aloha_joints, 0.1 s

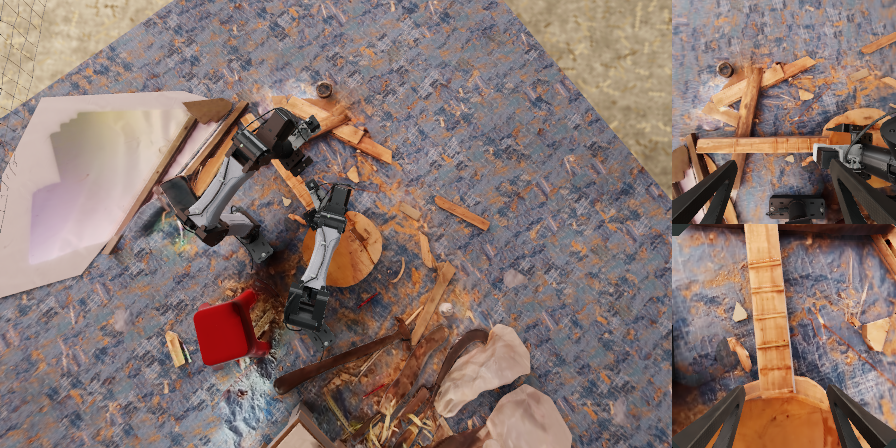R joints 39 94 66 -43 -19 -43, 245 91 105, 4 45 -89, 100 -10 -1, 83. L joints 11 76 99 -84 6 11, 275 220 318, 49 0 -87, -1 -100 -1, 92. Camera 124 -163 1418, 10 14 -99, 81 -59 0
[0.199, 1.327, 1.732, -1.464, 0.107, 0.185, 1.00, 0.674, 1.632, 1.154, -0.747, -0.326, -0.749, 0.90]

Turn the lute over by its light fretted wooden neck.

[0.199, 1.327, 1.732, -1.464, 0.107, 0.185, 1.00, 0.701, 1.666, 1.152, -0.719, -0.369, -0.781, 0.90]
